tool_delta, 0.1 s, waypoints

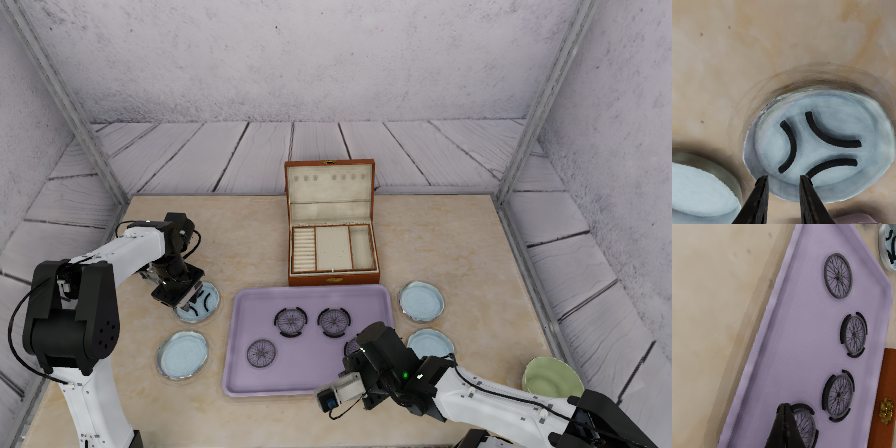R 24 806 300, -56 77 31, -34 -56 76, 0. L -340 826 472, -1 100 -3, 44 3 90, 23. Camera 869, 1 75 66, 100 -1 0

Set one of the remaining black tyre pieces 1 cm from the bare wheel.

R499500500500500501500 L506507502497500501499
